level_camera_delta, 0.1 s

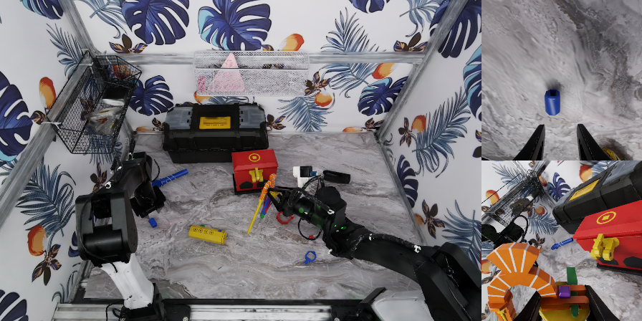R 95 687 435, -75 17 64, 59 62 52, 41. L -308 833 438, -5 100 -3, 78 6 62, 34. Camera 900, 0 78 63, 100 0 0

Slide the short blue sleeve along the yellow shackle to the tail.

R497496500499499501459 L495504492496499503501
